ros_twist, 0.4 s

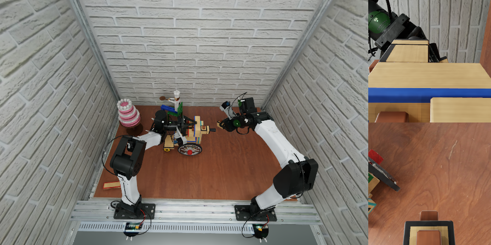R 403 -156 224, 47 43 -77, 61 -79 -8, 31. L 372 9 235, -1 -100 2, 0 -2 -100, 63. Camera -115 67 889, 62 0 -79, 1 -100 1

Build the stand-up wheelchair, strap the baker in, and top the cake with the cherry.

right_twist: {linear: {x: 0.009, y: 0.038, z: 0.025}, angular: {x: 0.12, y: -0.18, z: 0.64}}
right_gripper: {position: 0.000}
left_twist: {linear: {x: 0.000, y: 0.000, z: 0.000}, angular: {x: 0.00, y: 0.00, z: 0.00}}
left_gripper: {position: 0.022}
